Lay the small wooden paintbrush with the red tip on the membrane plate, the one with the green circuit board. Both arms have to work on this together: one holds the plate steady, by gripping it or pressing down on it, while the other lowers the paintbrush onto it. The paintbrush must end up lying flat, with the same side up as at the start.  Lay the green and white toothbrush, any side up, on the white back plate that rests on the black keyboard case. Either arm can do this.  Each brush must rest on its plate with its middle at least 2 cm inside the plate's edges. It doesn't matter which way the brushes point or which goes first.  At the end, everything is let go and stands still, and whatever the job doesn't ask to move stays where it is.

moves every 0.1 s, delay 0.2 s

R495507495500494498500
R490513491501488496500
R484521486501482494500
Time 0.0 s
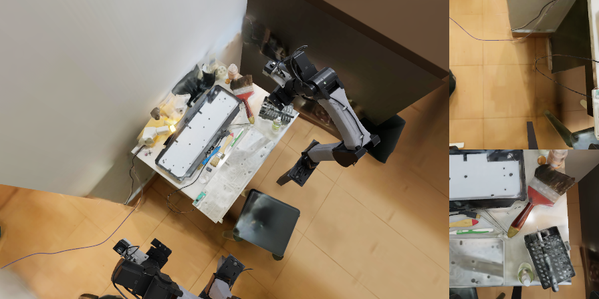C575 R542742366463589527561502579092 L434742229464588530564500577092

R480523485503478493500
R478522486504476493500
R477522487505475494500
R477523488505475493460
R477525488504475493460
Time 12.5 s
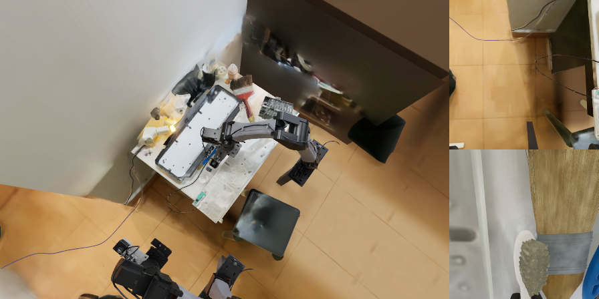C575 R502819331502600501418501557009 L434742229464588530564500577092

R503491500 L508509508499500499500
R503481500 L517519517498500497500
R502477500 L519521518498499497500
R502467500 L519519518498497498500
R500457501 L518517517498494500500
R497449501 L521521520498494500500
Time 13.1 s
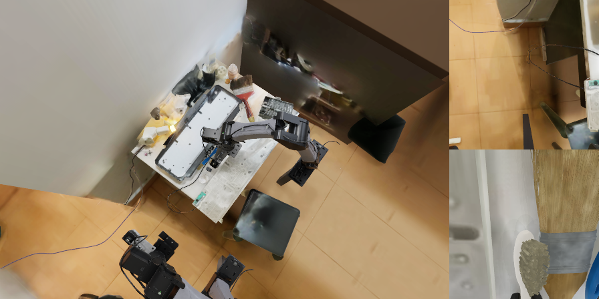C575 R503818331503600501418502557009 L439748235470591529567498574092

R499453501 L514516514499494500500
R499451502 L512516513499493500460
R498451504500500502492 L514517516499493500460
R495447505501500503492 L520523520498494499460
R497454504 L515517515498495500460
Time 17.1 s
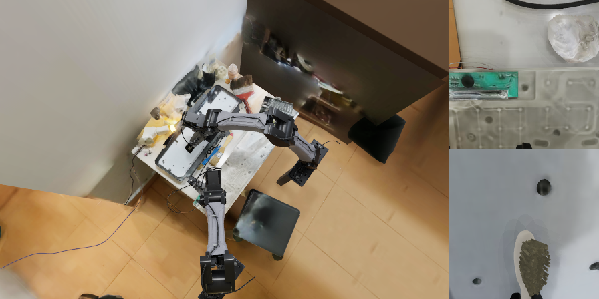C575 R473809348480597516423474559009 L482807278487599511561499579000

R495498510 L504507492496500499500
R495498510 L504507492496500499500
R495498510 L504506492496500499500
R496498508 L503504494497499499500
R497499506 L502502496
R497499503 L501501497
R497499503 L501501497
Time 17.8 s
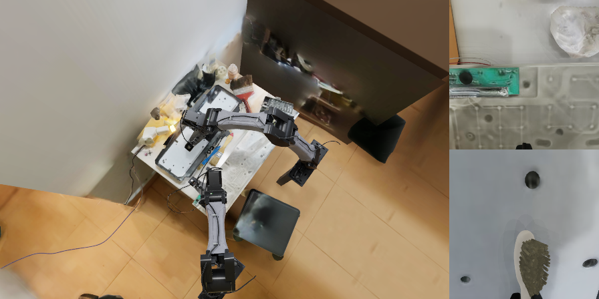C575 R472809350479596517423473558009 L483809278488599509561500579000

R497499503 L501501497
R497499503 L501501497
R498499503 L501501497
R497499503 L501501497
R498499502 L501500497
R498499502 L501500497
R499499502 L500500497
R499499502 L500500497
R499499502 L500500497
R499499502 L500500497
R499499502 L500500497
R499499502 L500500497
R499499501 L500500497
R499499501 L500500497
R499499501500500501519 L500500498
R499499501500500501519
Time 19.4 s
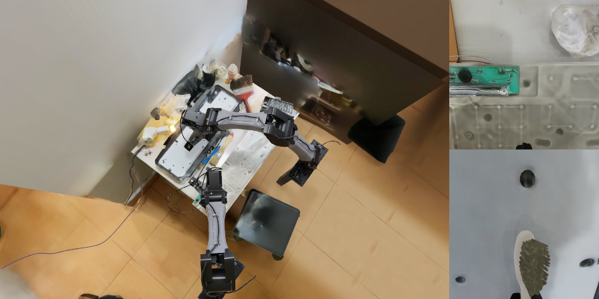C575 R472809351479596518423473558009 L483809277488599509561500579000

R500499501500500500515
R504501497
R505502497
R505502497
R507488496
R509475494
R520458487497499496500
R531443481496498494500
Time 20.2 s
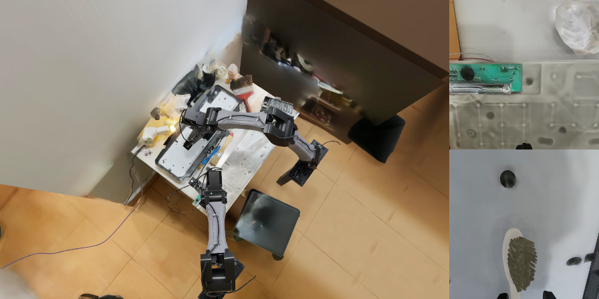C575 R470807352477595519424470558026 L483809277488599508561501579000

R543448474493496491511
R548452469492495491511
R551462466491494490506
R543474469491495491500
R547486466490494489500
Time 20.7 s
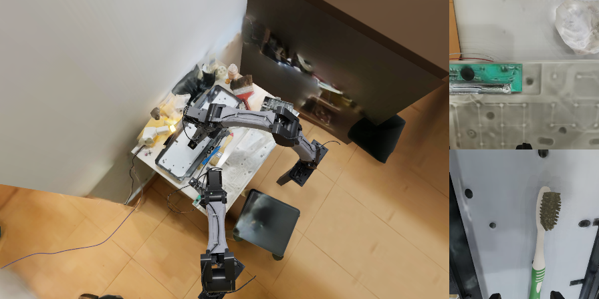C575 R479797349485597517422478558036 L483809277488599508561501579000

R549491463489493489500
R554492459487492488500
R541486464489493492500
R528497470491495495500
R520508475493496496500
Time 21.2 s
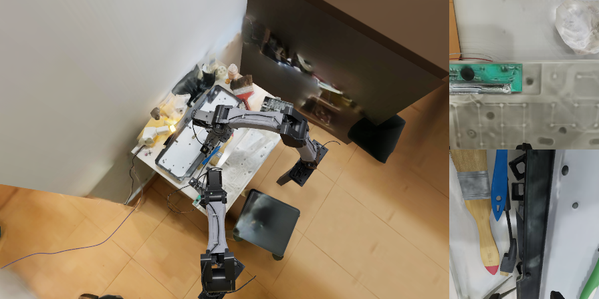C575 R493798343498600508418494556036 L483809277488599508561501579000

R517516477493496497500
R509514479494496500500
R503507482495497502500
R500506483495497503500
R499506484496497502500
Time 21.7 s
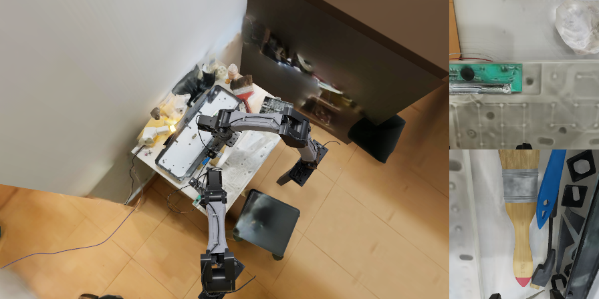C575 R500806339505600504416502555036 L483809277488599508561501579000

R501507484495497501500
R501507484495497501500
R503509483495497500500
R504509484495497499500
R503509484495498499500
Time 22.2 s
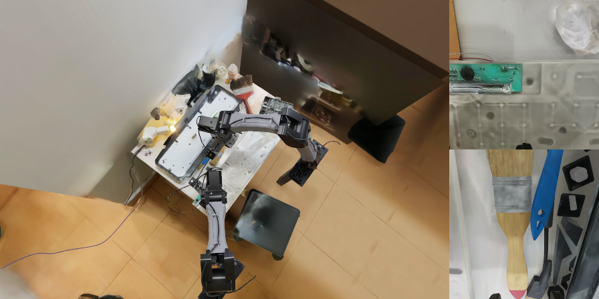C575 R499809339502600504416499554036 L483809277488599508561501579000

R503508484495498499500
R504505484495498499500
R505502483495498499500
R505500483495498499500
R506499483495498499500
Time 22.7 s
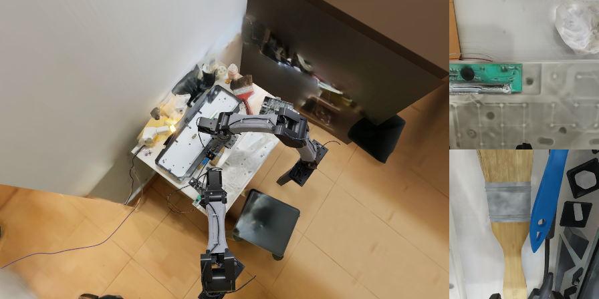C575 R498812339501600504416499554036 L483809277488599508561501579000

R506499483495498499500
R506499483495498498500
R506499483495498498500
R506498483495498499500
R506498483495497499500
R506498483495497499500
R506498483495498499500
R506498483495498499500
R506498483495498498500
R505500484495498498500
R504503484495499499500
R504502484495499499500
R503501484495499499500
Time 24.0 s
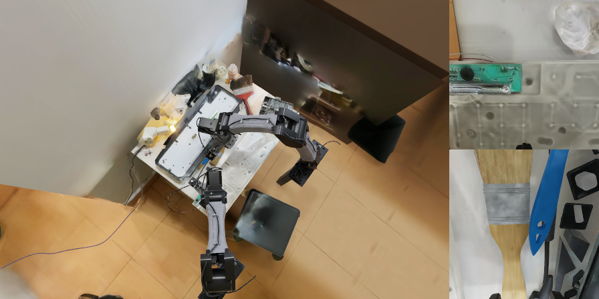C575 R498813339501600504416499554036 L483809277488599508561501579000

R505500484495499498500
R505500484495499498500
R505498484495499499500
R504497484495499499500
R505497484495499499500
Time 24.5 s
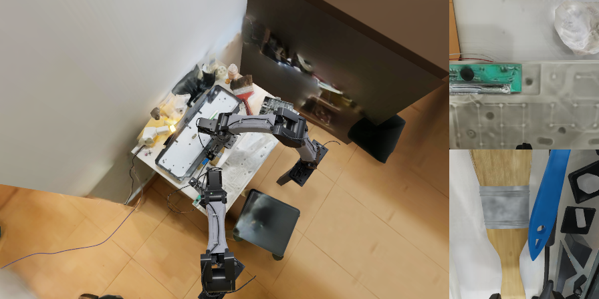C575 R498814339502600504416499554036 L483809277488599508561501579000

R505497484495499499500
R505497484495499499500
R504497484495499499500
R504497484495499499500
R505497485496499499500
R505497487497499499500
R505497488497499499500
R506497489497500499500
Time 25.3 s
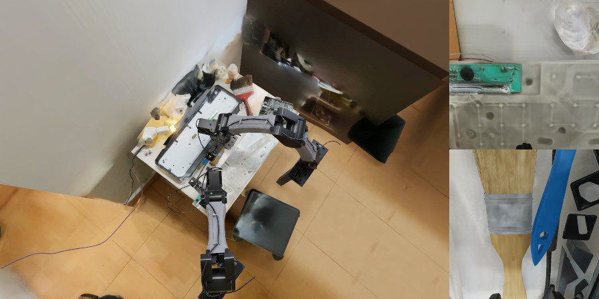C575 R498814338501600503416500554036 L483809277488599508561501579000

R506497489497500499500
R506497489497500499500
R505497490497500499500
R505496489497500499500
R505496489497500499500
R505496490497500499500
R505496490497500499500
R505496489497500499500
R505496489497500499500
R505498490497500499500
R505499489497500499500
R505499489497500499500
R505499490497500499500
R504499490497500499500
R504499490497500499500
R504499490497500499500
R504499490497500499500
R504499490497500499500
R504499491
R504498493
R503497496
R503497498
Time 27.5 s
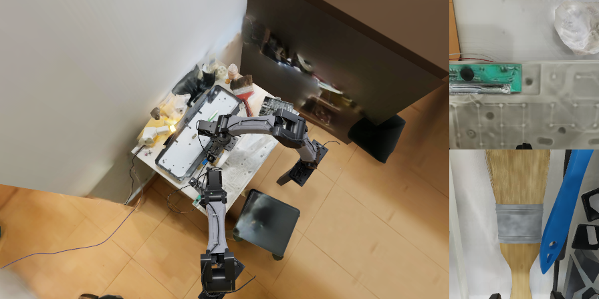C575 R498814336502600501415501553036 L483809277488599508561501579000

R503497499
R503497499
R503497499
R503497500
R502496500
R502496500
R502496500
R502496500
R502496500
R503502500 L500506500
R505508500 L500511500
R504508500 L500511500
R499508501 L500514500
R495507502 L500516500
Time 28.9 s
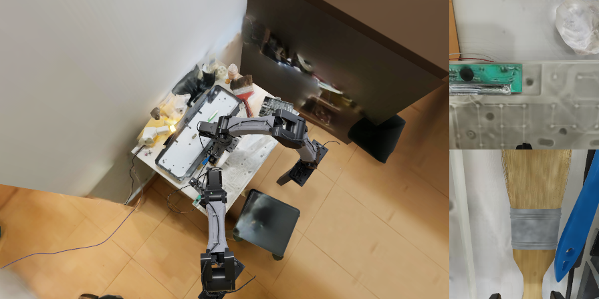C575 R500816335504600500416504554036 L483810277488599507561502579000

R495510502 L500518498
R496510502 L500516498
R497510501 L500514498
R497510501 L500514499
R497509501 L500516499
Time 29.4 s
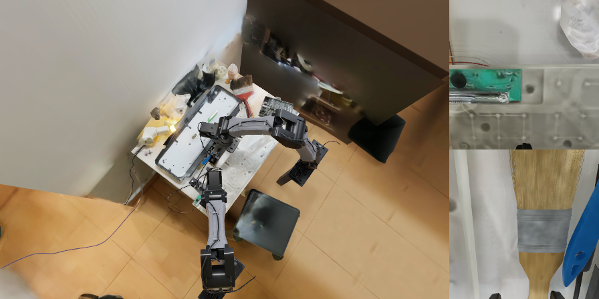C575 R501817335505600500416504554036 L483813277488599507561502579000

R497509501 L500516499
R497509501 L500513498
R497509501 L500510498
R497509501 L500508497
R497509502 L500508497
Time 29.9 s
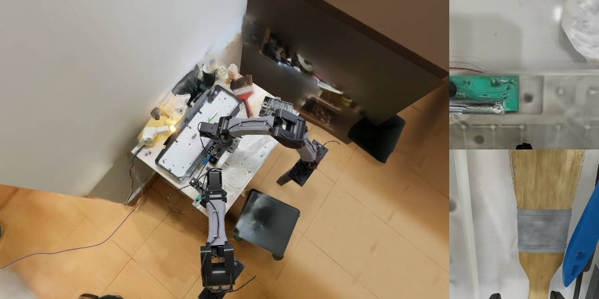C575 R501817335505600500416504554036 L483816277488599507561501579000

R497509501 L500508496
R497509501 L500508496
R497509501 L500508496
R497509501 L500508496
R497509501 L501508497
R497509501 L501508496
R497509501 L500508496
R497509501 L500508496
R497509501 L500508496
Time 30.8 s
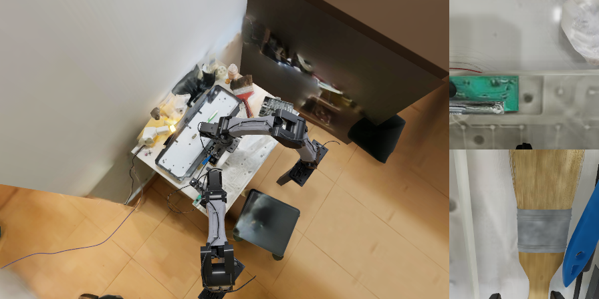C575 R501817335505600500416504554036 L483816277488599508561501579000

R495504502 L500508496
R494499502 L501508496
R494502502 L501508496
R493506502 L500508496
R492509502 L500508496
R492509502 L500508496
R494509502 L501508496
R494509502 L500508496
R494509502 L500508496
R494509502 L500508496
R494509502 L500508496
R494509502 L501508496
R494509502 L501508496
R494509502 L500508496
R494509502 L500508496
R494509502 L500508496
R494509502 L500508496
R494509502 L501508496
R494509502 L501508496
R495509501500500502507 L500508496
R497509501500500502507 L500508496
R497509501 L500508496
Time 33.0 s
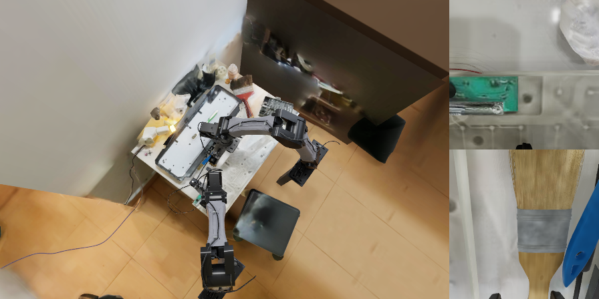C575 R501817335505600500416504554039 L483816277488599509561500579000

R497510502 L501508496
R497509502 L500508496
R496505502 L500508496
R496504502 L500508496
R497504502 L500508496
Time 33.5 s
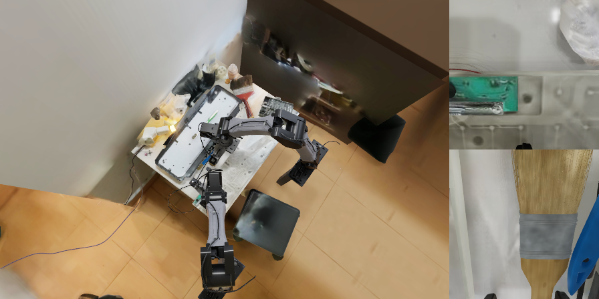C575 R500818335503600500416503554043 L483816278488599509561500579000

R497504502 L501508496
R498504502 L501508496
R498504502 L500508496
R498504502 L500508495
R498504502 L500508496
R498504502 L501508496
R498504501 L501508496
R499503501 L500508496
R499503501 L500508495
R499503501 L500508496
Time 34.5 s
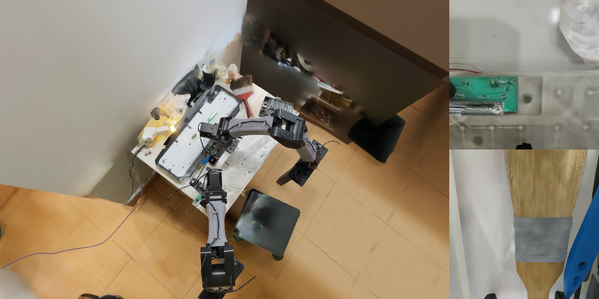C575 R500819335502600500416502554043 L483816278488599509561500579000

R499503501 L501508496
R499503501 L501508496
R499503501 L500508495
R499502501 L500508495
R499503501 L501508495
R500502501 L501508496
R500502501 L500508495
R500503501500500499460 L500508495
R500502501500500499460 L500508495
R503502500500500498479 L501508495
R504502500500500498482 L501508495
R504502500500500498482 L500508495
R504502500500500498482 L500508495
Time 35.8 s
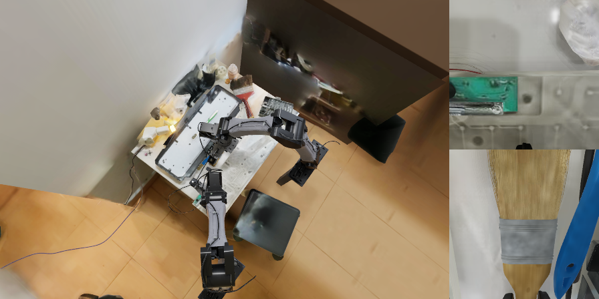C575 R498819335500600500416500554018 L483816278488599509561500579000

R505490499 L500510495
R505479499 L501512495
R506464498 L501512495
R508450497 L500512495
R506441497 L500512495
R517440491500502500490 L500512495
R529443484500503501490 L500512495
R536451480500504500490 L501512495
R543465476500505499490 L501512495
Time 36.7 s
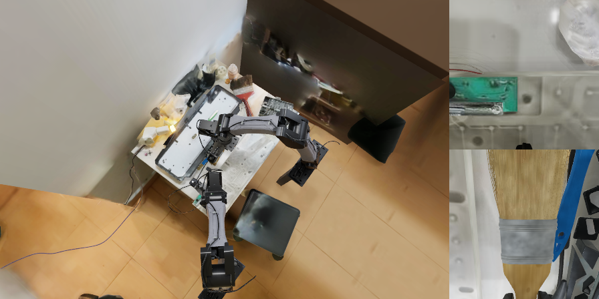C575 R500809335502600500416502554018 L483816278488599510561500579000

R547477474500506498490 L500512495
R548484475500506498490 L500512495
R543494477500506499490 L500512495
R536502479501507501490 L501512495
R523502486501506502490 L501512495
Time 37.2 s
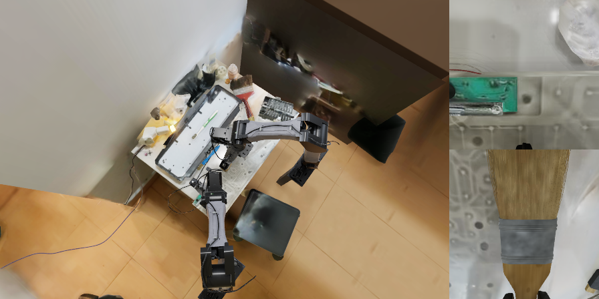C575 R516802324504600500418503558018 L483816278488599510561499579000

R505506493501505505490 L500512495
R491507499501504507490 L500512495
R489510500501502507490 L500512495
R491506500501501505490 L501512495
R493507500501501504490 L501512495
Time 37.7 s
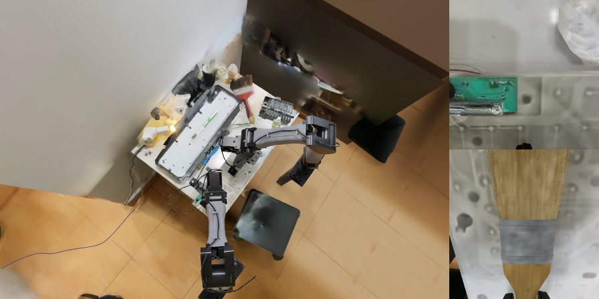C575 R522808321506600500421505561018 L483816278488599510561499579000

R494507500501501503490 L500512495
R496508500 L500512495
R496507500 L500512495
R497503500 L501512495
R497502500 L500512495
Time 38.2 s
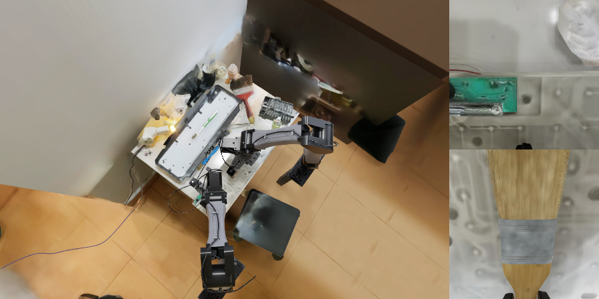C575 R521814321504600500421503562018 L483816278488599510561499579000

R498503500 L500512495
R498504500 L500512495
R499504500 L501512495
L501512495
L500512495
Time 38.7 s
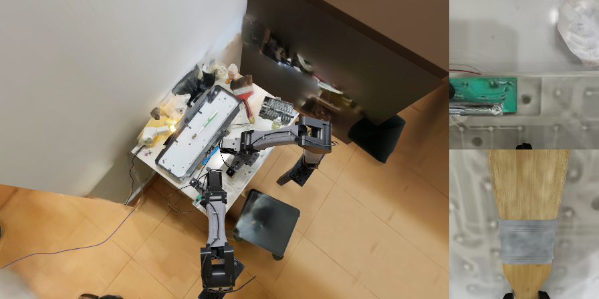C575 R520816321502600499421502562018 L483816278488599510561499579000

R502501501 L500512495
R503501501 L500512495497500500500
R503501500 L501512495
R503501501 L501512495497500500500
R503501501 L500512495497500499500
R503501501 L500512495497500500500
R503501501 L501512495497500500500
R503501500 L501512495497500500500
R503501500 L500512495497500500500
R503501501 L500512495497500500500
R503501501 L501512495497500500500
R503501501501500499522 L500512495497500500500
R503501500501500499522 L500512495497500500500
R502501501501500499519 L500512495497500500500
R500501503 L501512494497500499500
R500501503 L501512494497500499500
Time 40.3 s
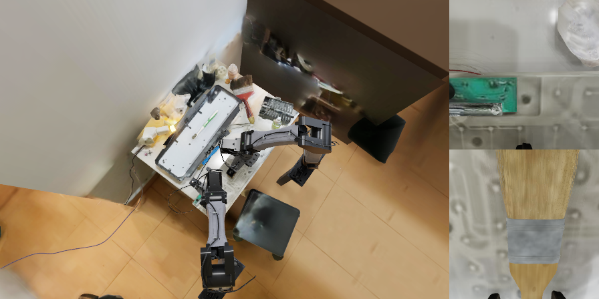C575 R521816320503600499421504562038 L483816278488599510561499579000

R499501503 L501512494497500500500
R499488503 L501512494497500500500
R499475503 L501512494497500500500
R497460506502500502500 L500505494497500499500
R497447508503500503500 L500498494497500499500
R501439510503500503500 L501491494497500500500
R505449508503500502500 L502491496
R510444520505500505540 L501471495
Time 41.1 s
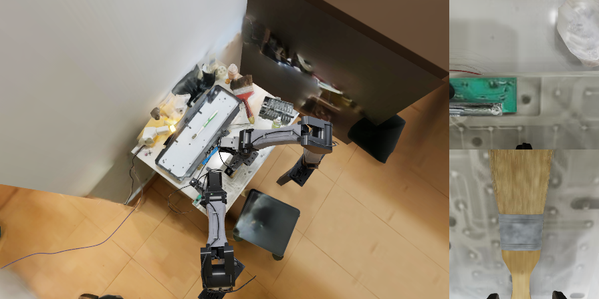C575 R517807320501600499421501562039 L483816278488599510561499579000

R515438532507500507540 L499452496
R515427545510500513533 L493435493501500502500
R513422550512499516513 L487426489505500504500
R515432545512498514507 L478430476506501508540
R516443539511497511500 L467437468506501512540
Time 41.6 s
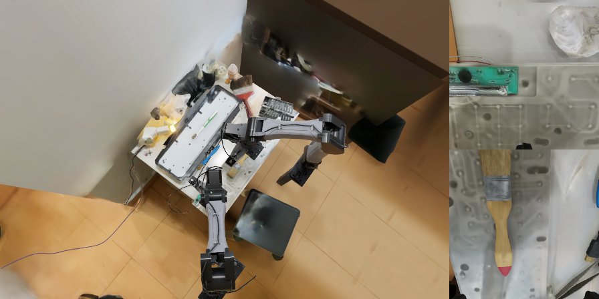C575 R518791329490599502423491563088 L483806278488599510561500579000

R514462525509497506500 L464449467505501514540
R512473514507497503500 L467460470503501513540
R509480507506498502500 L474472474501502512540
R508480506505499502500 L478479477500502510527
R507480506505500503500 L483484481500502509511
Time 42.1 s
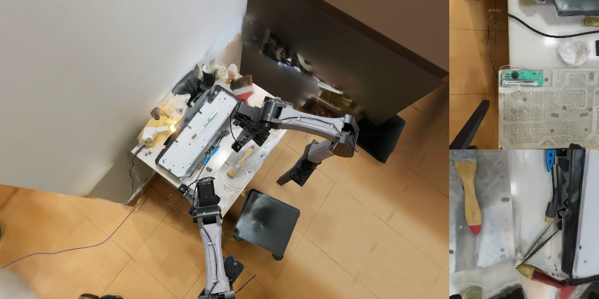C575 R520779339480598509424479562091 L474785271479595521560495580073

R507480506505500503500 L484484483500501508500
R507480506505500503500 L485484485500501507500
R507480506505500503500 L486485486500501507500
R507480506505500503500 L487485486501501507500
R507480506505501503500 L488485487501501507500
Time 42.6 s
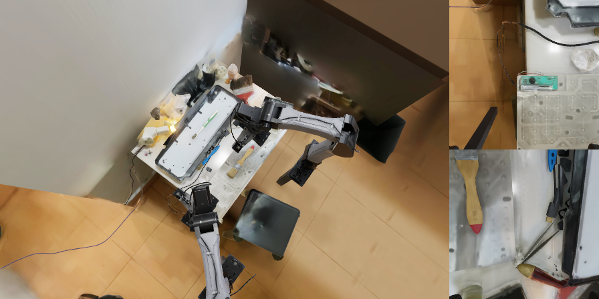C575 R520779339480598508423479561091 L469781267474594523561498579091

R507480506505501503500 L487485487501500507500
R506482505504501503500 L487486487501500506500
R505486505504501502500 L489488489501500506500
R505487505503501502500 L491490490500500505500
R505487505503501502500 L493492491500500505500
